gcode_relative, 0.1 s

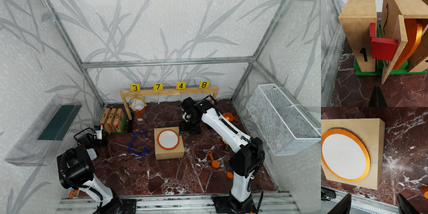R 321 -82 181, -3 23 -97, 6 -97 -23, 63. L 410 459 43, 86 -8 -51, -8 -100 2, 0. Camera -54 50 869, 65 1 -76, -2 -100 -3

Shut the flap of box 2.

T1 G91 G1 X0.0 Y0.0 Z0.0 A0.0 B0.0 C0.0 S64.0
T2 G91 G1 X4.8 Y-1.9 Z-0.9 A0.1 B-0.1 C-0.2 S0.0
